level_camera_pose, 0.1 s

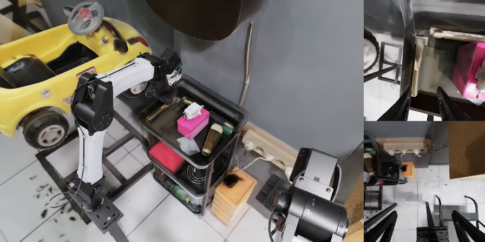R 244 562 199, 33 88 34, 72 -1 -69, 95. L -71 744 704, 6 95 30, 83 11 -55, 47. Camera 862, 0 78 62, 100 0 0
R561641300533588534572499431095 L482686426506595530583511445047

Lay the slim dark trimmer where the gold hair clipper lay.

L481698435505596527577513438046
